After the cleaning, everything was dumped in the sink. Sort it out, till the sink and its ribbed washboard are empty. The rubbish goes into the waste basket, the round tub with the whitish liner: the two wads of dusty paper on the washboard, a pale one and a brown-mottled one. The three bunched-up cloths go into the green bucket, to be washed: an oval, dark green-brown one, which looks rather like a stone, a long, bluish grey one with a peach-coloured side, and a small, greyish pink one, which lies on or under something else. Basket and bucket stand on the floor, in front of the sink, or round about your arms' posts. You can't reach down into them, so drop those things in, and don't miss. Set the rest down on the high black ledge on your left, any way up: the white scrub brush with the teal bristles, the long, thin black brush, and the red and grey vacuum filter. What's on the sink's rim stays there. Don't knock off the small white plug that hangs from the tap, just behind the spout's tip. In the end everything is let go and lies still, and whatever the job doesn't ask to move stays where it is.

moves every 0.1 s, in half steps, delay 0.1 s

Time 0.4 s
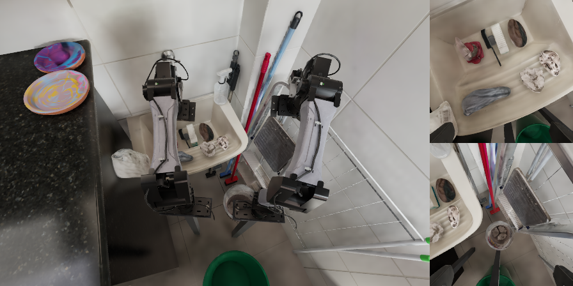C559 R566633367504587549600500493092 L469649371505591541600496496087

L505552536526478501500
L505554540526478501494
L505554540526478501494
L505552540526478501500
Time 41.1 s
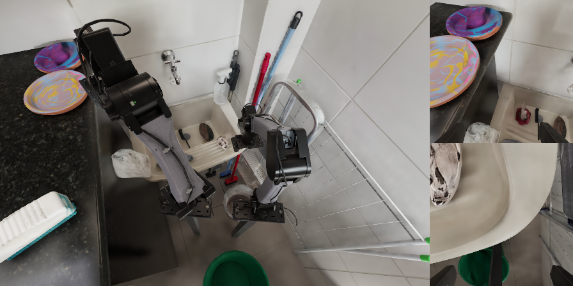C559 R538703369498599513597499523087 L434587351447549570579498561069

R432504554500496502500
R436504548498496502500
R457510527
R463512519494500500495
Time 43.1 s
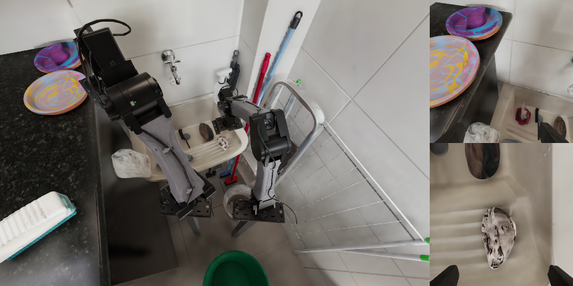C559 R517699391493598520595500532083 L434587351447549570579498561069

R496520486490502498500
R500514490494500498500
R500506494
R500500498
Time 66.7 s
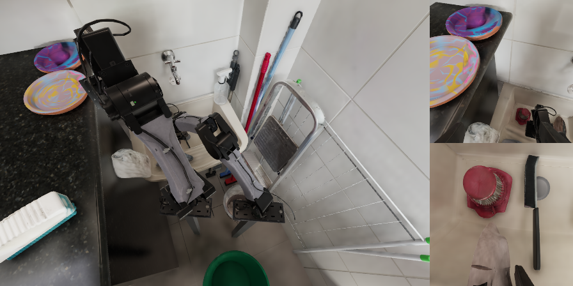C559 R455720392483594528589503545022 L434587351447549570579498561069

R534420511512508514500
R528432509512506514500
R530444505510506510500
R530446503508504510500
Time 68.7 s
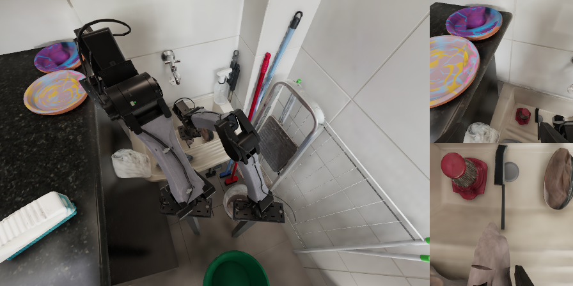C559 R472706388482594530592505539022 L434587351447549570579498561069

R494500506
R496504502
R498504502
R500506500
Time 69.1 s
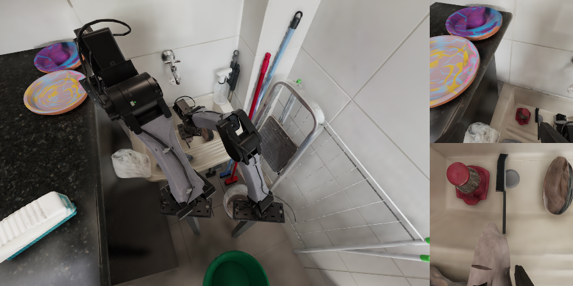C559 R471705389480593532592506539022 L434587351447549570579498561069

R500506500
R500506500
R502506498
R502506500
R502506500
R502506500
R500506498
R500504498
R526496487496502496500
R555488478494504496500
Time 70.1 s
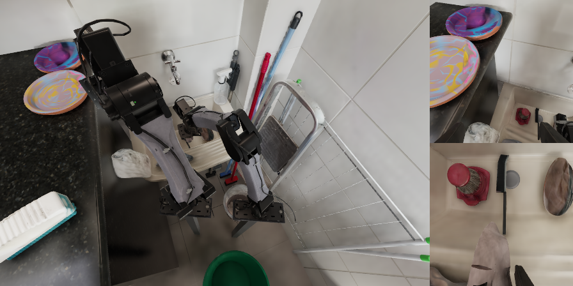C559 R471705389480593532592506539022 L434587351447549570579498561069

R575478468494506494500
R583456471496506496500
R579444470498506498500
R583450463494504496500
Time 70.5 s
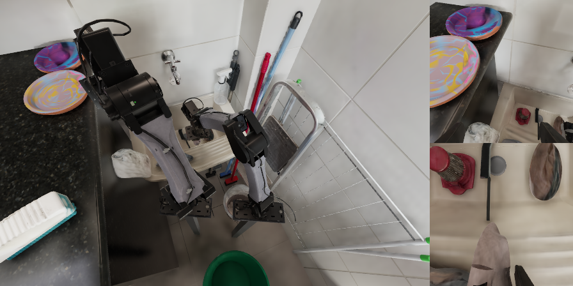C559 R482704386483594530593505535022 L434587351447549570579498561069

R588464453490504494500
R590472447488504492500
R592476445486504492500
R590476445486504492500
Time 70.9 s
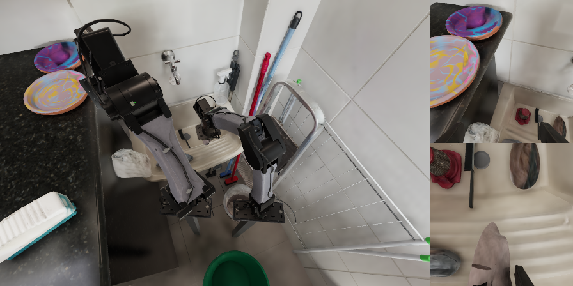C559 R495699382485595529595505531022 L434587351447549570579498561069

R590478445486504492500
R590480443486504492500
R590484441486504492500
R592488439486504492500
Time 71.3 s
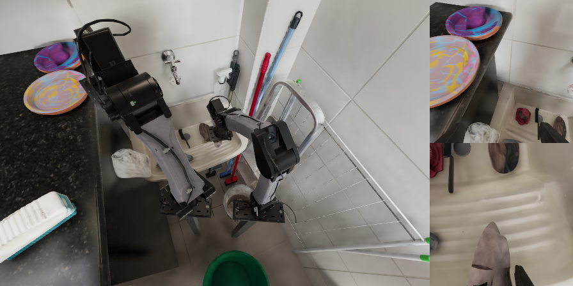C559 R509696377489596527596504527022 L434587351447549570579498561069

R590490439486504494500
R588492437484502493500
R586494437484502493500
R584496435484502493500
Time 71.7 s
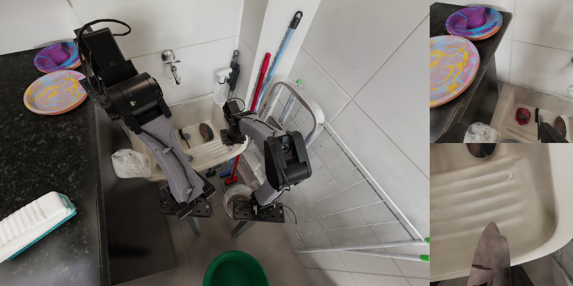C559 R523695372492597525598502522022 L434587351447549570579498561069

R584498433484502493500
R582498433484502493500
R582498433484500493500
R580498433484500493500
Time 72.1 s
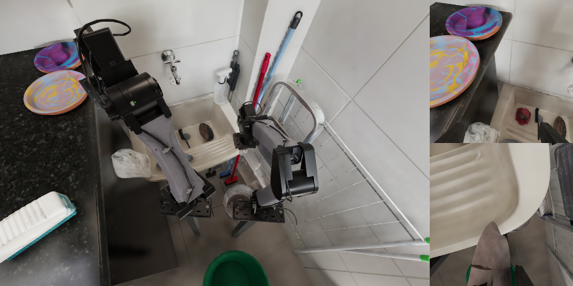C559 R537694366496597522599500517022 L434587351447549570579498561069

R578498432482500495500
R576498432482500495500
R574500430482500497500
R572500428482498497500
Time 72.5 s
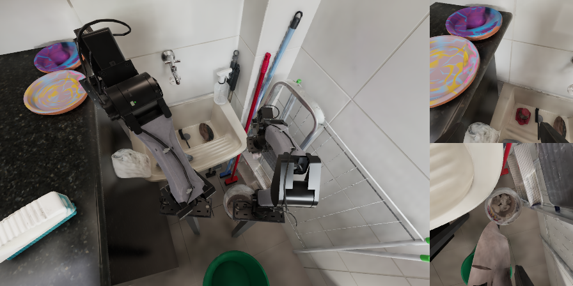C559 R552694360500598520599498511022 L434587351447549570579498561069

R570500428482498497500
R566500428482498499500
R564500428482498499500
R562500428482498501500
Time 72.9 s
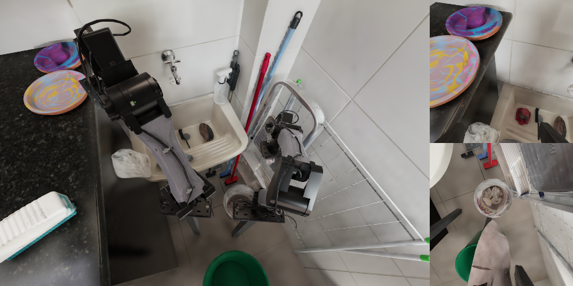C559 R567694353504599516600495506022 L434587351447549570579498561069

R560498428484500501500
R558498426484502501500
R554498428484502501500
R550498424486504504500
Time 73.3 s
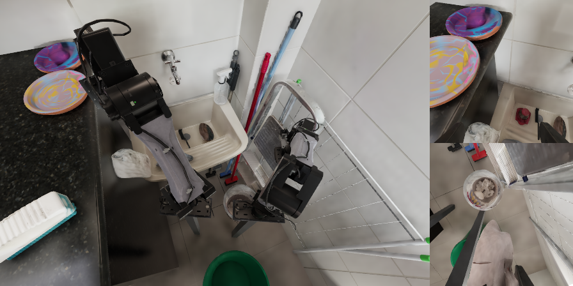C559 R580694345506599512600494500022 L434587351447549570579498561069

R549498421486508504500
R547498419486512504500
R539498417486512506500
R533498413486514508500
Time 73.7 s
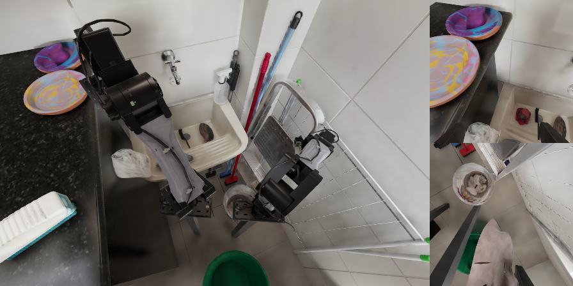C559 R592694335509599510599492490022 L434587351447549570579498561069

R529500409486516510500
R521502407486516514500
R517504406484514515500
R513504408483514517500
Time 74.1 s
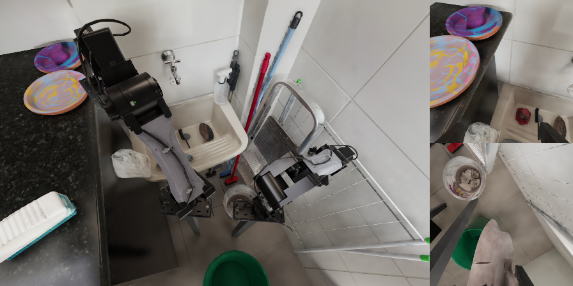C559 R600695322510599506597492477022 L434587351447549570579498561069

R505500406481514517500
R499496406481514517500
R495494404481514517500
R485494403479512519500
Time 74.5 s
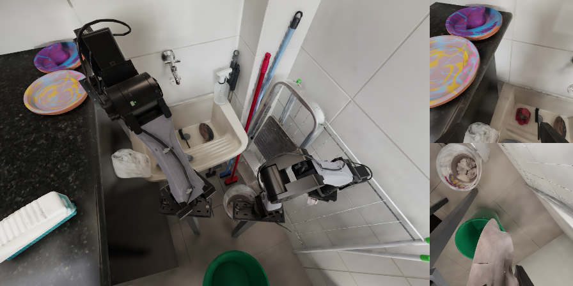C559 R604697307507600500594494465022 L434587351447549570579498561069

R477494401477512519500
R469492403477512519500
R463492403477512521500
R457494405477512523500
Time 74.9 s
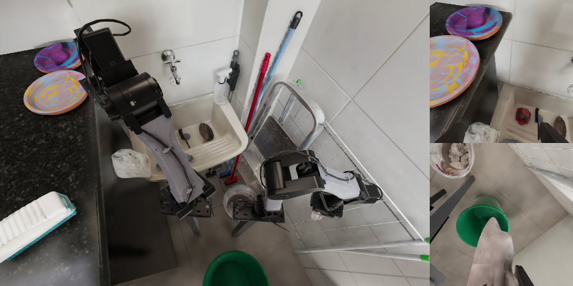C559 R605697292504600492589493456022 L434587351447549570579498561069

R453494406477512525500
R447494408477512525500
R441494410479512527500
R439494412479512527500
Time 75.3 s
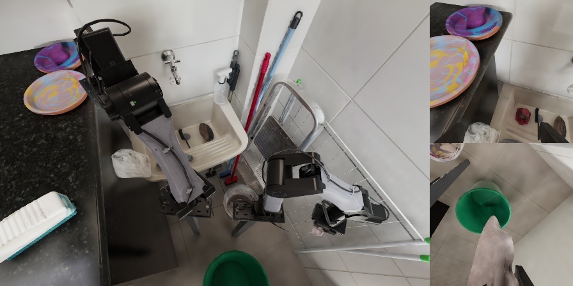C559 R601697277498598482585492447022 L434587351447549570579498561069

R431496414479512529500
R427498418479512531500
R424500422481512531500
R420502425481514533500
